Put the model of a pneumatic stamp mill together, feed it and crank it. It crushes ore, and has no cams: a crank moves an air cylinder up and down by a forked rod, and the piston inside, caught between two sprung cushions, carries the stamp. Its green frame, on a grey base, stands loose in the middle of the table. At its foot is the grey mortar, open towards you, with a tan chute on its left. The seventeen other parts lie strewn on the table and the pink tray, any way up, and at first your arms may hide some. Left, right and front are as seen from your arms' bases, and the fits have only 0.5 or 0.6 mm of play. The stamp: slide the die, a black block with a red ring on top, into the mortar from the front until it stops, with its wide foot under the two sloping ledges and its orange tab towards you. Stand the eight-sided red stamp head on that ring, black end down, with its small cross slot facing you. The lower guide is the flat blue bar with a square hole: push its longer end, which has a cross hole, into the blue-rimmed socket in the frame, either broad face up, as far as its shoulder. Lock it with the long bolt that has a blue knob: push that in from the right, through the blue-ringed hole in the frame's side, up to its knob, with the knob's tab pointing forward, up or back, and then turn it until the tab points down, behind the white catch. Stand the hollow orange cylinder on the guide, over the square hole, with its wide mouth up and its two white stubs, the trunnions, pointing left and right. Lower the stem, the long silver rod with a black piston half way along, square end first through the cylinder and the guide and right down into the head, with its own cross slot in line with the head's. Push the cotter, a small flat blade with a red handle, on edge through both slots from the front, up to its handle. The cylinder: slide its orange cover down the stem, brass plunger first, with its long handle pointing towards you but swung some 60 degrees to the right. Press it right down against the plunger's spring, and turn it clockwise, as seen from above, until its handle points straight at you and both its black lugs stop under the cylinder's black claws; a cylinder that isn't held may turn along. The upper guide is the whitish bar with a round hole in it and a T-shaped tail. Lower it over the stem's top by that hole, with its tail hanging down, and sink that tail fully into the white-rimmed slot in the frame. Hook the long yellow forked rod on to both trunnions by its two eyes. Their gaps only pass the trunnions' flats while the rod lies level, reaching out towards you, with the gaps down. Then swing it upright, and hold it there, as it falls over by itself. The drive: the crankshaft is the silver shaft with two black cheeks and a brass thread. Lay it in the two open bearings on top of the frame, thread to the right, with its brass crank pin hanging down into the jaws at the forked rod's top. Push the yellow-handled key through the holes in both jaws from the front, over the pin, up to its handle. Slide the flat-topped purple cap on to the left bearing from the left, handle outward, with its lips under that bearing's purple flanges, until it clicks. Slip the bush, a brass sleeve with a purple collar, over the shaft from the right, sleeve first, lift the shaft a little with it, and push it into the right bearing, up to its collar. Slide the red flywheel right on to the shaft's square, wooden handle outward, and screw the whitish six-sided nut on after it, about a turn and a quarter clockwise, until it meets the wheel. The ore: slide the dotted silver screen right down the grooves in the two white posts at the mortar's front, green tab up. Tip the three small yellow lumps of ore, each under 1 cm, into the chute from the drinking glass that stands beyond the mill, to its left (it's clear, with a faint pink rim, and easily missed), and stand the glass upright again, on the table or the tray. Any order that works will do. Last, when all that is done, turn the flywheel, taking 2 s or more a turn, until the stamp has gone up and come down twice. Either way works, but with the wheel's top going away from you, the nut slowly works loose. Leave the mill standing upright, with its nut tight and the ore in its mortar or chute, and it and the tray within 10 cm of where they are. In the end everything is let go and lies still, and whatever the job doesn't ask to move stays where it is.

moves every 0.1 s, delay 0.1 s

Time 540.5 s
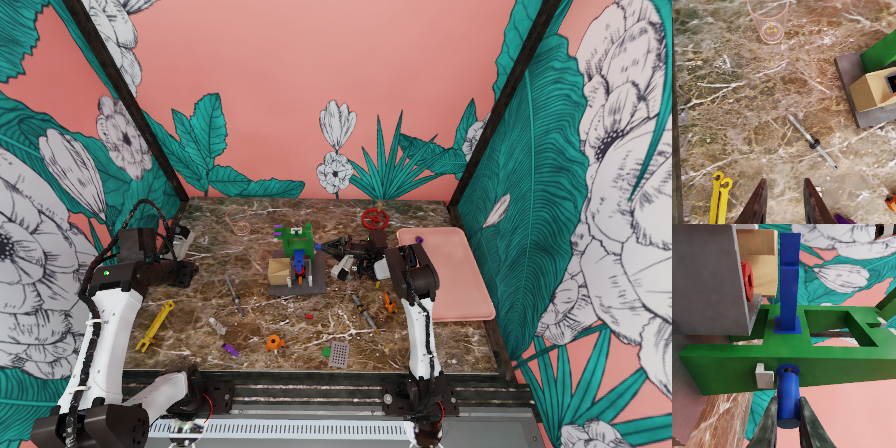C551 R489709386401496512503400493016 L407672348511584553598499480028

R511497500
R515497500
R516497499503499500490
R519497499504499500490
R519497499504499500490
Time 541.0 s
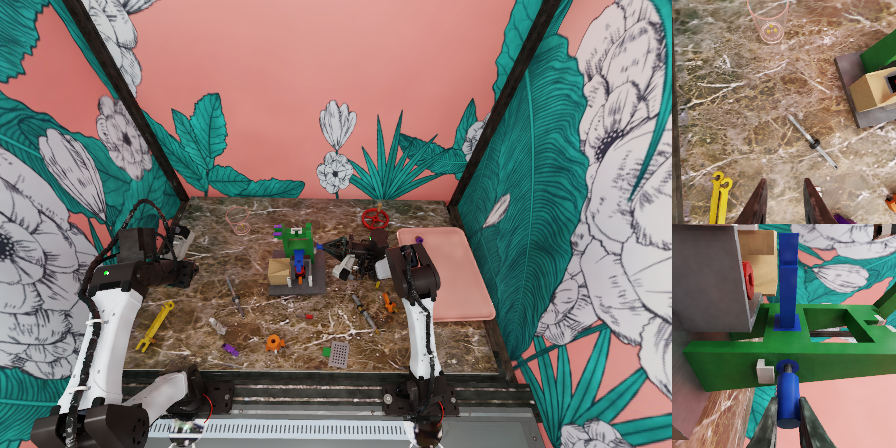C551 R490709386401496511503400494016 L407672348511584553598499480028

R522497499504499500490
R524497499504500500490
R527498499503500500490
R530498499
R533499499
R535499499502500499490
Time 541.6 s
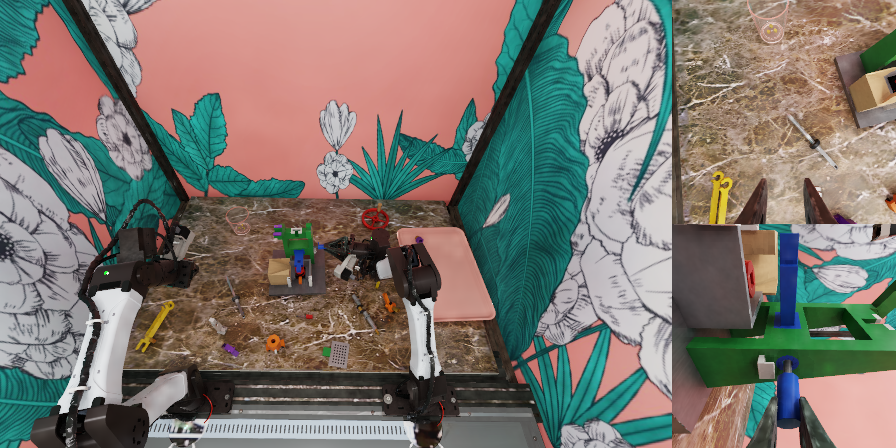C551 R491709386401496511503400493016 L407672348511584553598499480028

R536500500501500499490
R536500500
R538501500498501499490
R539501500
R539501500
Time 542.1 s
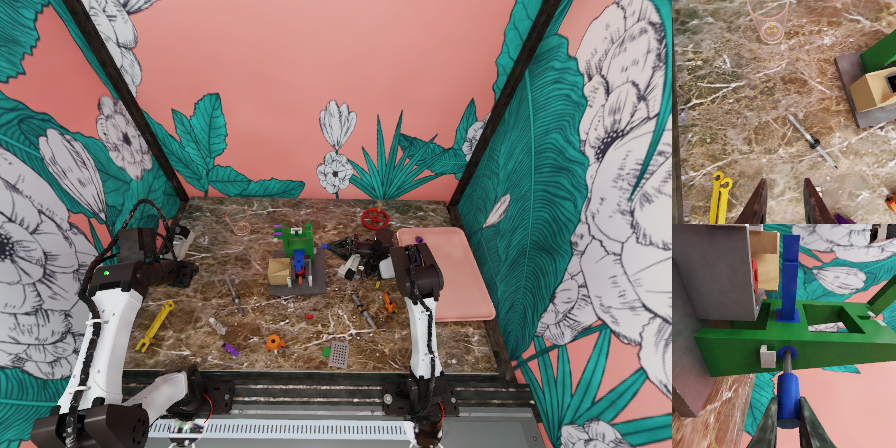C551 R494709386401496510503400491016 L407672348511584553598499480028

R537501500
R531501499
R520500498
R515500498
R516500498
